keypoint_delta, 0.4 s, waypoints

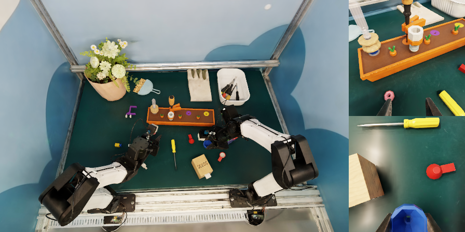R 169 868 338, -55 83 -6, -7 3 100, 39. L -84 841 370, 39 42 82, 89 4 -44, 38. Camera 935, 1 87 49, 100 -1 0

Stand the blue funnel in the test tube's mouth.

R498491502496503546503500468 L500500500496500502504500498
